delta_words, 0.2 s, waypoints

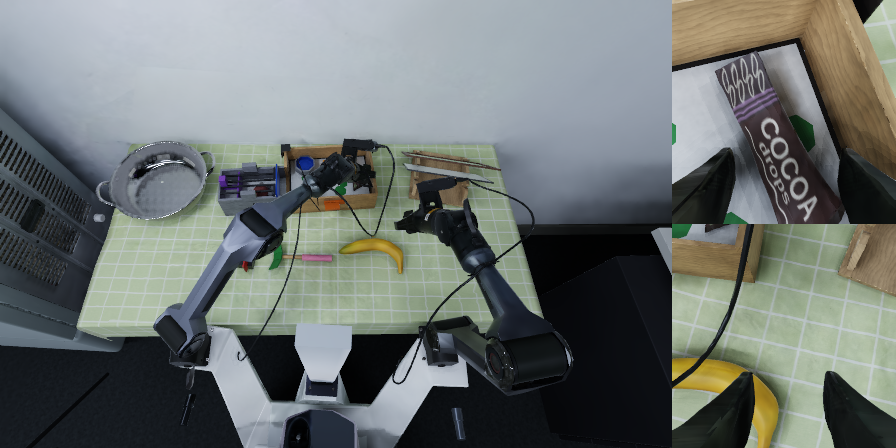R 212 769 420, -11 85 52, 97 -1 22, 35. L 77 878 633, 27 81 52, 96 -16 -25, 55. Camera 938, 2 89 46, 100 -2 0

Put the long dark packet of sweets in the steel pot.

R right 0 open 1 L left 1 down 3 away 4 tipaway 1 ccw 1 open 1
